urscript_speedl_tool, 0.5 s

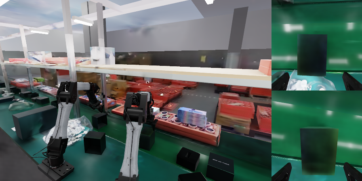R 75 464 851, 9 97 23, 90 2 -43, 95. L -325 441 1109, 17 92 35, 82 6 -57, 95. Camera 593, 0 24 97, 100 0 0

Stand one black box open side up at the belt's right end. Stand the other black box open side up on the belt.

speedl(in_tool([0.000, 0.004, 0.000, -0.01, 0.00, 0.01]), a=5) # right
rq_move(0) # right
speedl(in_tool([0.013, -0.015, 0.030, -0.05, -0.13, -0.01]), a=5) # left
rq_move(0) # left
